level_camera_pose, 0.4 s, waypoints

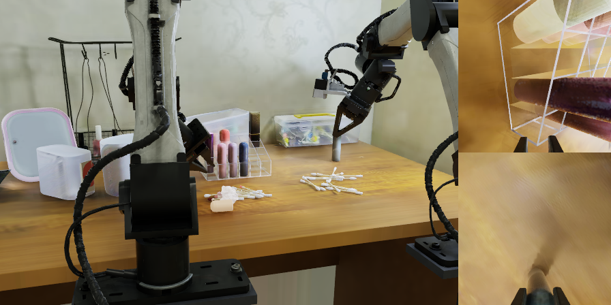R 265 218 1064, -48 86 17, 36 1 93, 20. L -47 255 894, 51 68 53, 76 -64 10, 16. Camera 292, 0 25 97, 100 0 0
R566555516452586517536501593020 L488564473551568553576436510016

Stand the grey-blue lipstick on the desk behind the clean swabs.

R567554514443579523536499593017 L488564473551568553576436510014
